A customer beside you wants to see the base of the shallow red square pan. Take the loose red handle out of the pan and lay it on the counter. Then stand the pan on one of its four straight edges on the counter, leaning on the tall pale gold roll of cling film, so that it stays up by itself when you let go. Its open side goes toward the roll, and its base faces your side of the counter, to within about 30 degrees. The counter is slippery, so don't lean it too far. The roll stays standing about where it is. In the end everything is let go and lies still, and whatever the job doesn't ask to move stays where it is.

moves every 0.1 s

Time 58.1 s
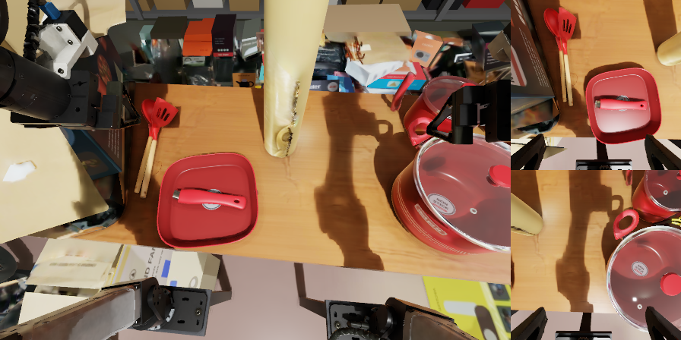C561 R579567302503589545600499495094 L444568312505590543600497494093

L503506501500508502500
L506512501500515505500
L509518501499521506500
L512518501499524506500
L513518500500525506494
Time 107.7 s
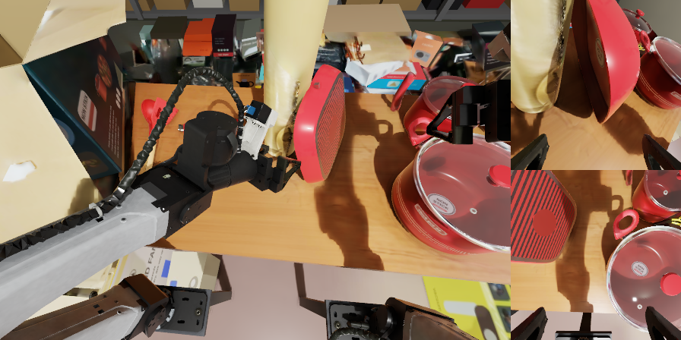C561 R579567302503589545600499495094 L518601313572548551569465436088

L504479511509463498500
L506478509509466497500
L508475509509468496500
L513475515509475495500
L518475520509482494500
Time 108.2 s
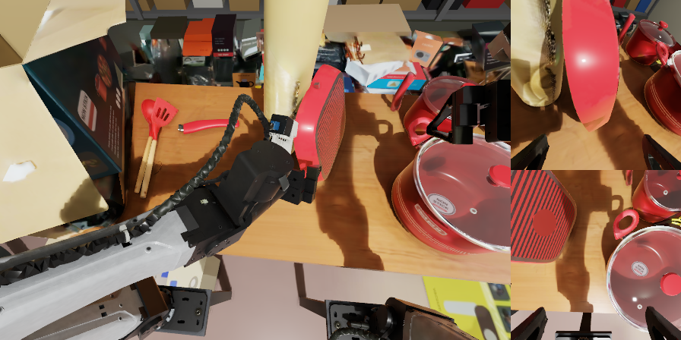C561 R579567302503589545600499495094 L526601310555549568583470454088

L516480526509487493492
L514482526508491493492
L513481525508494493495
L510476519508495493500
L507476519508495493494
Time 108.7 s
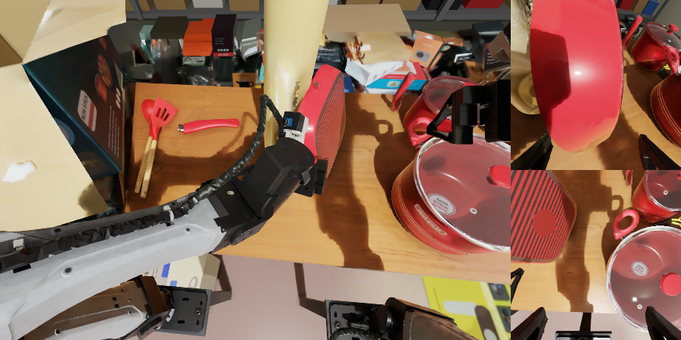C561 R579567302503589545600499495094 L530603315552548570585470457080

L506478518508495494494
L506482519507495494500
L506483518506495495500
L506482518506495495500
L507481518507495495500
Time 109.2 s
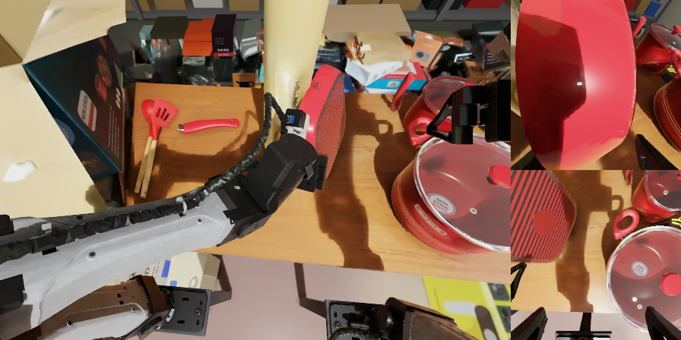C561 R579567302503589545600499495094 L531605318551549571586470458076

L506482516507496495500
L504481514507496495500
L503479513507496495500
L503477512507496495500
L503478511507496495500
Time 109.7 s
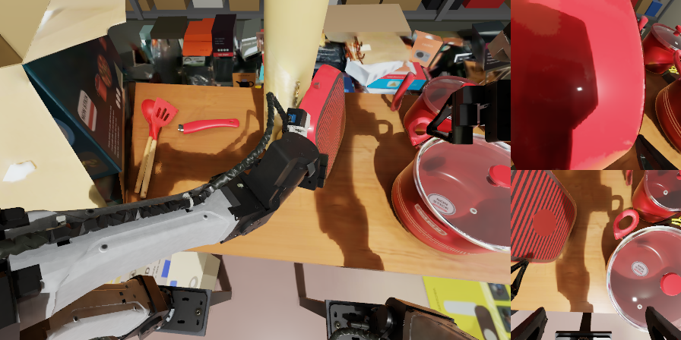C561 R579567302503589545600499495094 L532606319551549571586470459076

L503478511507496495500
L503479511507496495500
L503479511507496495500
L503479511507496495500
L503479511507496495500
L503479511507496495500
L502481510506496496500
L500484509505496497500
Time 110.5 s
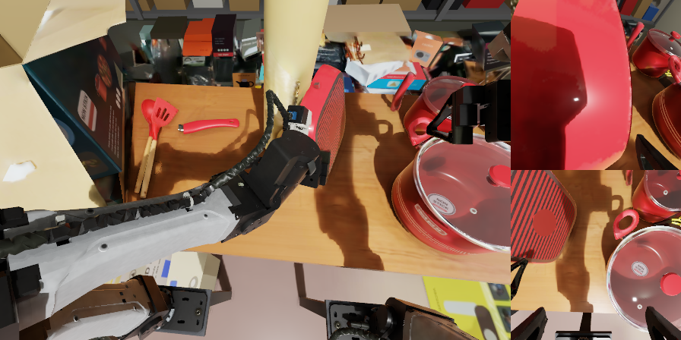C561 R579567302503589545600499495094 L533604320552546572585469458076

L500486508505496497500
L499487508505496498500
L499487508505496498500
L499487508505496498500
L499487508505496498500
L499487508505496498500
L500488507504497498500
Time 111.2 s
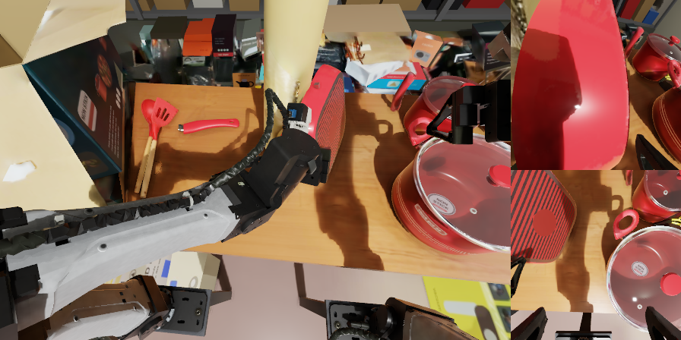C561 R579567302503589545600499495094 L533602321551544574586469459076

L500491505503498498500
L500495503
L499498501
hold
hold
L498500501501500501495
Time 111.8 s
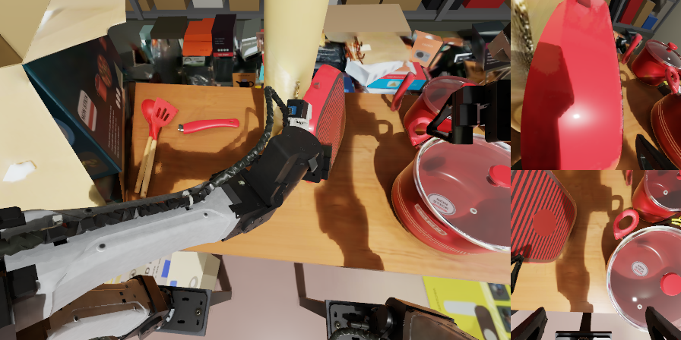C561 R579567302503589545600499495094 L533600322551542575586469459075

L496500501501501501495
L496500501500501501495
L497500500500501500495
L499500498500501500495
L500500496500501500495
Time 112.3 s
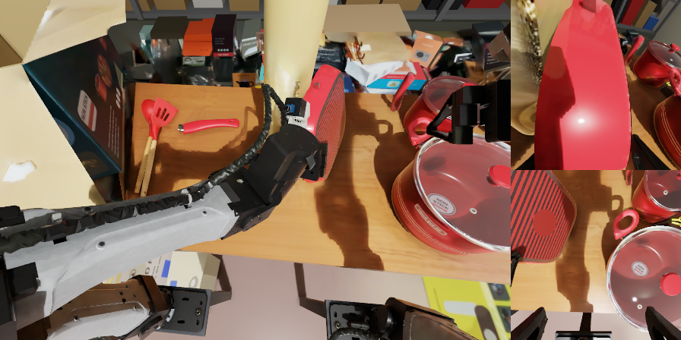C561 R579567302503589545600499495094 L532600323550542576586470460067

L500500497500501500495
L500500497500501500495
L500500497500501500495
L500500497500501500495
L500500497500501500495
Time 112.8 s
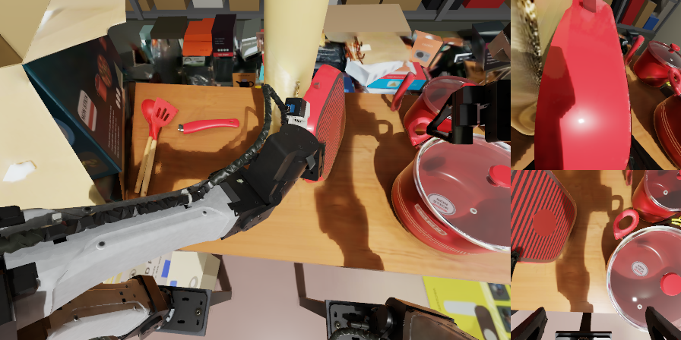C561 R579567302503589545600499495094 L532600323550542576586470460058

L500500497500501500495
L500501497500501500495
L500500497499501500495
L499500497499501500495
L499501497499501500495
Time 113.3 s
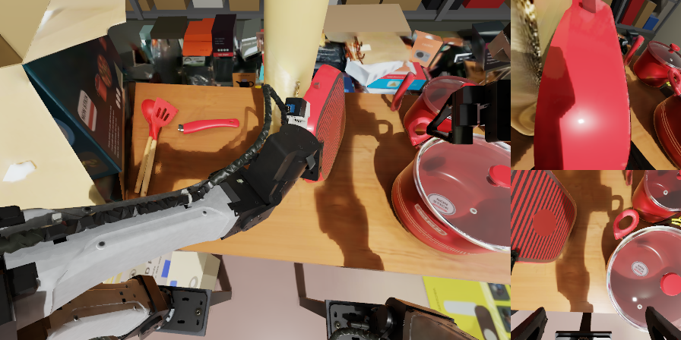C561 R579567302503589545600499495094 L532600323550542576586470460050

L499501497499501500495
L499501497499501500495
L499501497499501500495
L499501497499501500495
L500502497499501500495
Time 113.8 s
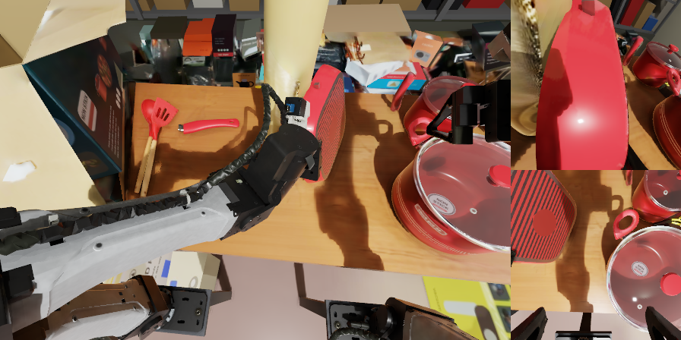C561 R579567302503589545600499495094 L532600323550541576586470459041

L500503497499501500495
L500503498499501501495
L499503498499500501495
L499504499499500501495
L498504499499499501495
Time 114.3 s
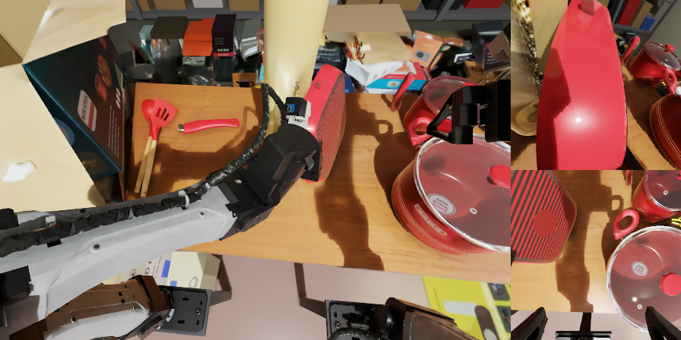C561 R579567302503589545600499495094 L533599322552541575585469458038

L498504500500499502507
L498504500
L497504500
L497504500
L497504500
L498504500
L498504500
L497504500
L497504500
L497504500
L497504500
L497504500
L498504500
L498504500
L497504501
L497504501
L497504501
L497504501
L497504501
L497504501
L497504500
L497504501
L498504500
L497504501
L497504501
L497503496499507501500
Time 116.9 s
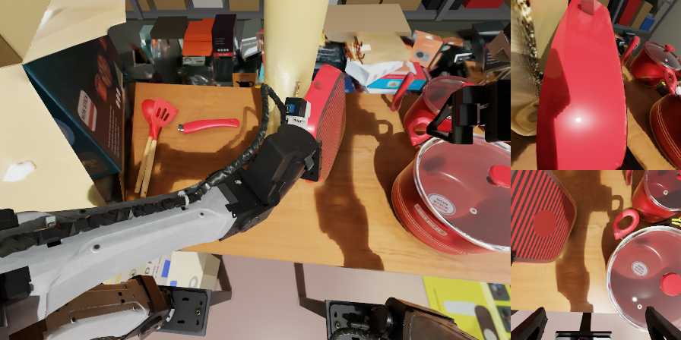C561 R579567302503589545600499495094 L532599322552541575585469458038

L498503489499515501500
L494504486499521501500
L493504484499525501500
L492505483498527501500
L492505481498528501500
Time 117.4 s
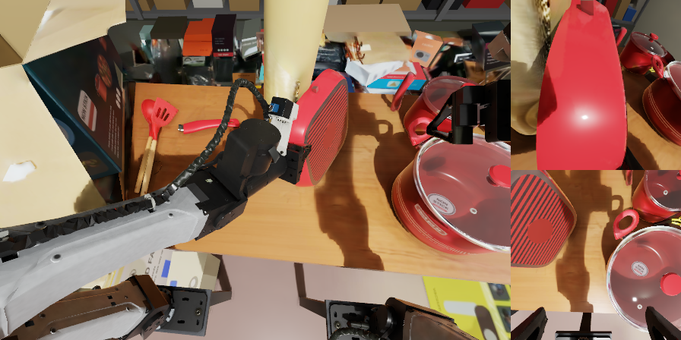C561 R579567302503589545600499495094 L526599320565541564576468443038

L490506480497529500500
L489506479497530500500
L487507479497530500500
L486507479496530500500
L485508479496530500500
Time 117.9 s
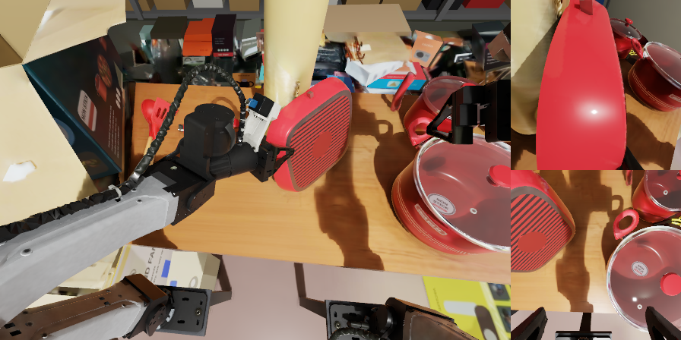C561 R579567302503589545600499495094 L518600318580540544558468425037

L484508479495530500500
L483508481494530500500
L483508483493529500500
L482507484493528499500
L481507484493526498500
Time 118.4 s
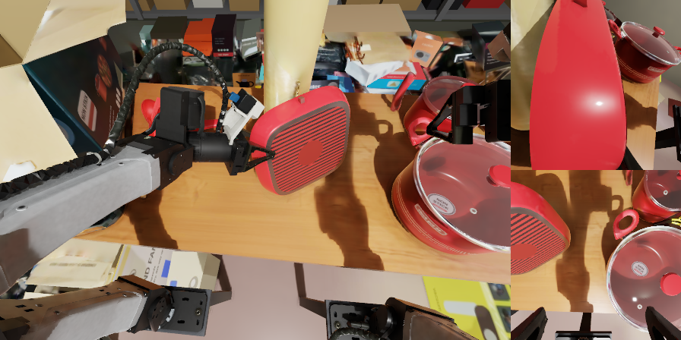C561 R579567302503589545600499495094 L509600317589542519535466413036

L482505486493525498500
L482502487493523497500
L484498489494521497500
L483496490494520496500
L488494494495515496507
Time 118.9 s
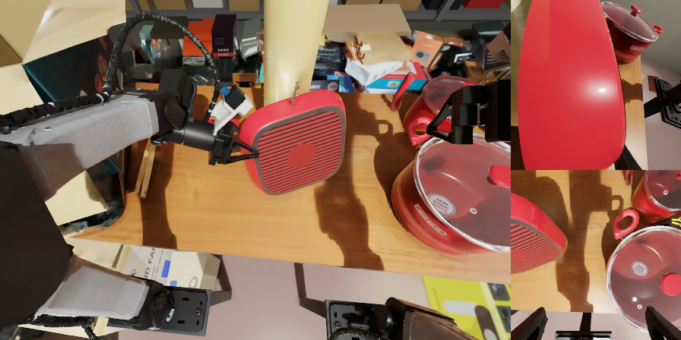C561 R579567302503589545600499495094 L502602318590544496514464408035

L492494497495510495500
L495493498496506495500
L496493502497504495500
L497494506498502495500
L497494509498501495500
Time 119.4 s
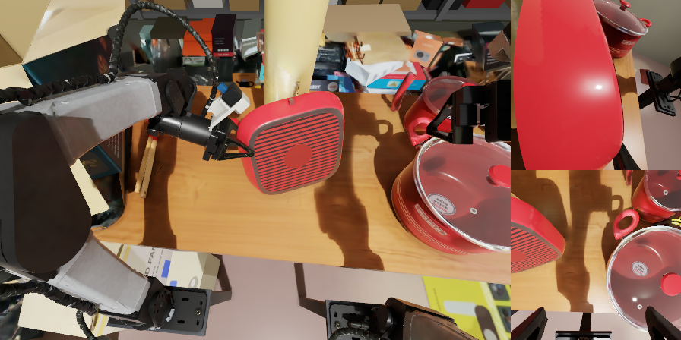C561 R579567302503589545600499495094 L501601319590543489506464407034

L496494511498500496500
L496494512498500496500
L497494510498499496500
L497494509498499496500
L497494508498498496500
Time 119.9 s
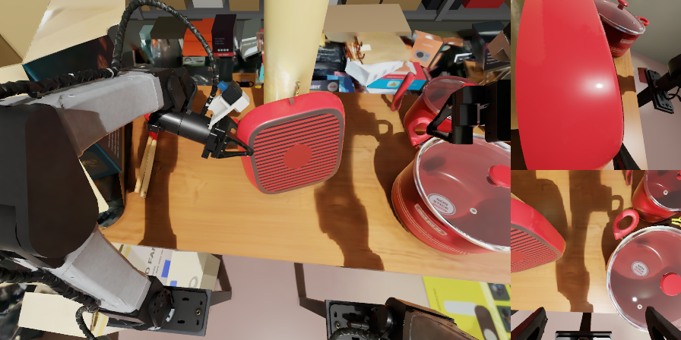C561 R579567302503589545600499495094 L500601319589543487504464407034

L497494509498498496500
L497494509498498496500
L497494509498498496500
L498494509498498496500
L498494509499497496500
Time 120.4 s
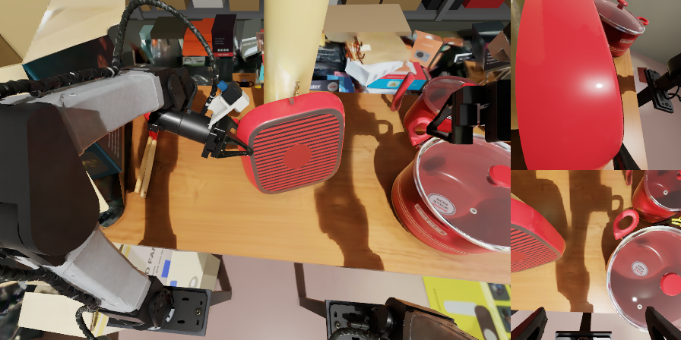C561 R579567302503589545600499495094 L500601319589543486503464407034

L498494509498497496500
L498494509498497496500
L498494508498497496500
L498494508498497496500
L498494508498497496500
L498494508498497496500
L498494508498497496500
L498494508498498496500
L498494508498498496500
L499495506498498496500
L500496503498499497500
L500496502498499497500
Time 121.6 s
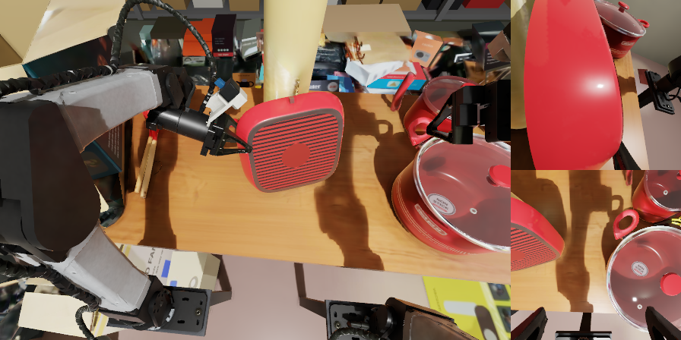C561 R579567302503589545600499495094 L499601321590542487504464407034

L500496502498499497500
L500496502498499497536
L500496502498499497536
L502497500497500497520
L505499496496501498500
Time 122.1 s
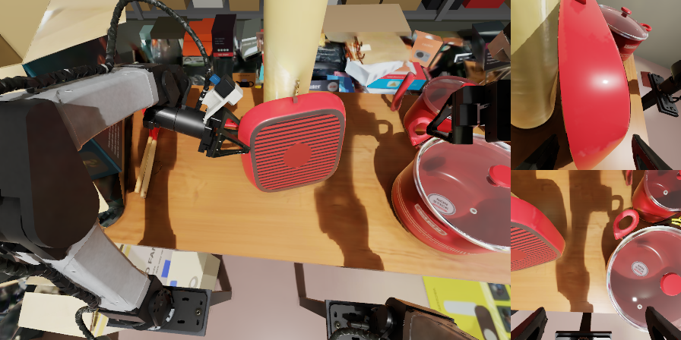C561 R579567302503589545600499495094 L498600323591540490505465406069

L505500495497501499500
L505500494497501500500
L492494493497497500515
L478489493496492500515
L480489492497493500508
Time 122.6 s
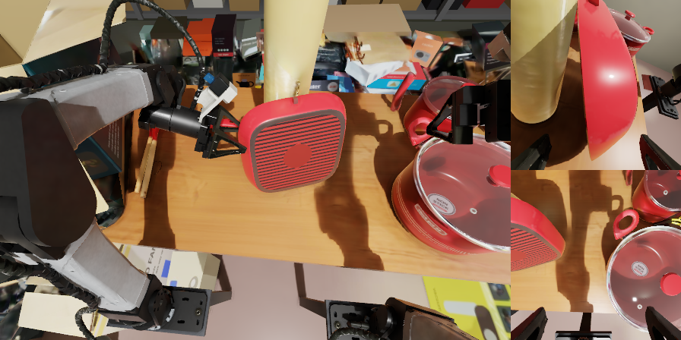C561 R579567302503589545600499495094 L494599325591540495510464407084

L478486489497492500505
L483486487497494499505
L482487486496494499500
L487490488496495499500
L491491488496496500505
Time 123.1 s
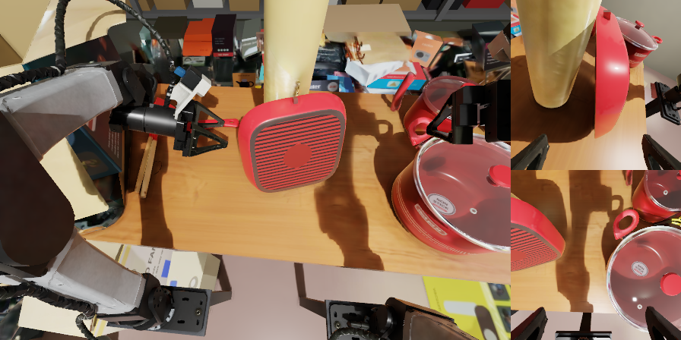C561 R579567302503589545600499495094 L485595325592540505520464409089

L494492487497498500505
L493492488498497500500
L493493489498497500500
L494494489
L496494490498498500500
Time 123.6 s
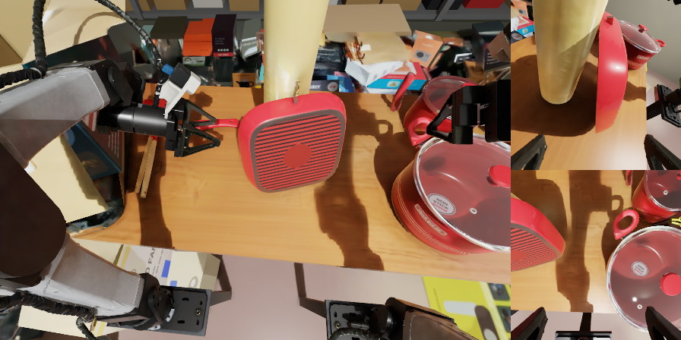C561 R579567302503589545600499495094 L482593325591540509525464410092

L495495490
L496494490499498500500
L498495489
L501495489
L503496490
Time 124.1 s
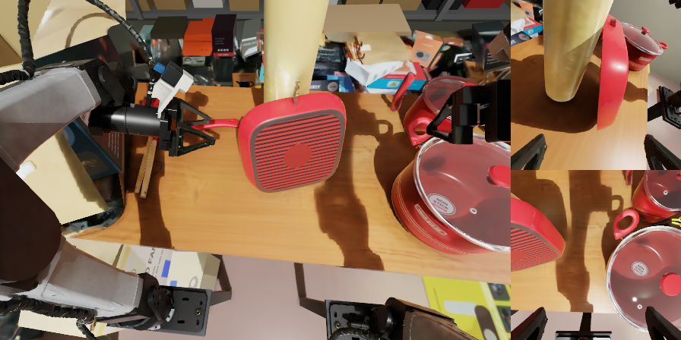C561 R579567302503589545600499495094 L479592325591540512527465411092

L504498490
L504498490
L504498490
L504498490
L504498490
L503498491
L503499494
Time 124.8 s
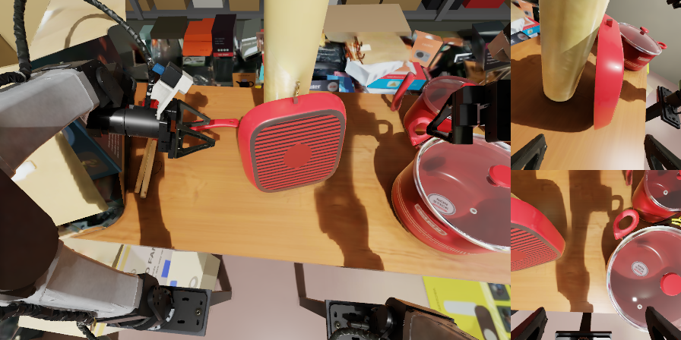C561 R579567302503589545600499495094 L479591324591540512527464411092

L502500496
L502501497
L502501497
L502501497
L502501497
L502501498
L502501498
L501501498
L501501498
L502501498
L502501498
L502501498
L501501498
L502501498
L502501498
L502501498
L501501498
L501501498
L501500498
L501500498
L501500498
L501500498
L501500498
L501500499
L501500499
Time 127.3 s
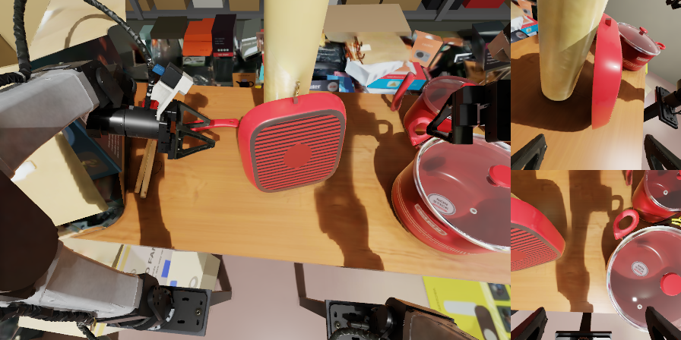C561 R579567302503589545600499495094 L479591323591540512527463411092

done
